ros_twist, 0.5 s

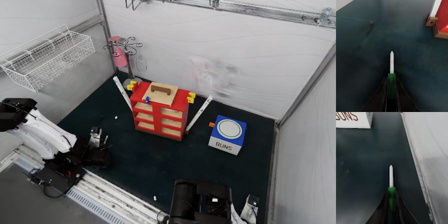R 174 -481 23, 76 -6 -65, -1 -100 7, 16. L 169 224 15, 71 26 -65, 35 -94 1, 16. Camera -134 -299 817, 61 30 -73, 44 -90 0

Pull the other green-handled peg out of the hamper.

right_twist: {linear: {x: 0.001, y: 0.002, z: -0.001}, angular: {x: 0.00, y: 0.01, z: 0.01}}
right_gripper: {position: 0.015}
left_twist: {linear: {x: 0.002, y: -0.003, z: 0.002}, angular: {x: -0.02, y: -0.01, z: 0.00}}
left_gripper: {position: 0.014}
